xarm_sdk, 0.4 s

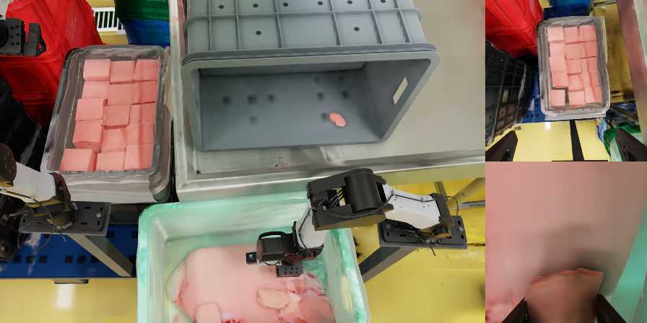R -45 -112 -234, -1 15 -99, 99 11 1, 58. L 270 486 277, 48 1 -88, 1 -100 -1, 95. Camera -317 7 938, 45 0 -89, 3 -100 2
right.set_servo_cartesian([-45.3, -112.4, -234.4, 179.3, -8.3, 96.5])
right.set_gripper_position(521)
left.set_servo_cartesian([270.0, 486.2, 276.7, -179.5, -28.7, 0.2])
left.set_gripper_position(850)

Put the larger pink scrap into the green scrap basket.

right.set_servo_cartesian([-50.0, -92.4, -228.2, 180.1, -11.4, 98.1])
right.set_gripper_position(727)
left.set_servo_cartesian([269.9, 486.1, 276.7, -179.5, -28.6, 0.2])
